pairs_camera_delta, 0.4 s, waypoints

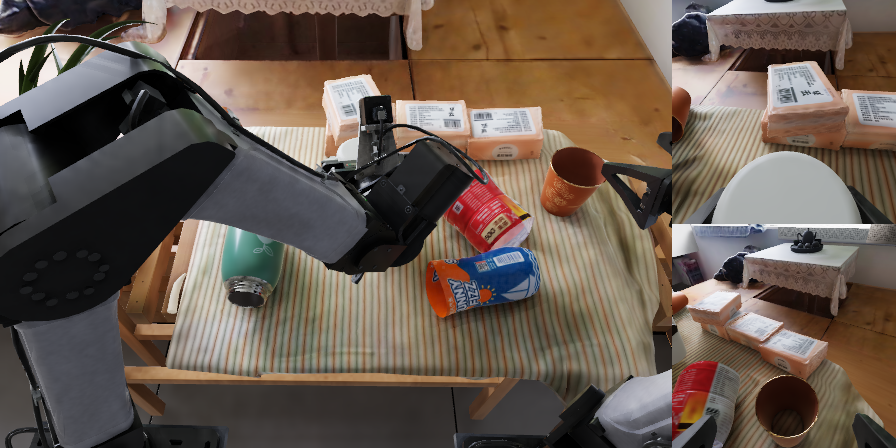R 353 -79 543, -47 -52 71, 87 -40 29, 92. L 34 -84 632, -14 -55 83, 99 -9 10, 72. Camera 562, -2 -59 -81

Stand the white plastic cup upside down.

R: rotation rx=-0.2 ry=+0.2 rz=-0.3 grip=-1 | L: position x=-2 y=-3 z=+2 rotation rx=+3.4 ry=+0.3 rz=-2.9 grip=-3
